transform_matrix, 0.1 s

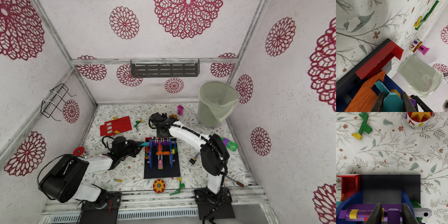R 341 -50 142, 42 1 -91, 2 -100 0, 27. L 302 107 79, 58 -64 -50, 66 2 75, 20. Camera -116 -46 884, 65 -3 -76, -4 -100 0
right matrix: 0.906 0.021 0.423 0.341 0.017 -1.000 0.013 -0.050 0.424 -0.005 -0.906 0.142; gripper: 0.027
left matrix: 0.472 0.663 0.581 0.302 0.767 0.017 -0.642 0.107 -0.435 0.749 -0.500 0.079; gripper: 0.020

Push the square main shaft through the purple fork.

right matrix: 0.906 0.021 0.422 0.341 0.018 -1.000 0.012 -0.050 0.422 -0.003 -0.906 0.142; gripper: 0.028
left matrix: 0.478 0.663 0.576 0.301 0.781 -0.021 -0.624 0.097 -0.402 0.748 -0.528 0.080; gripper: 0.000
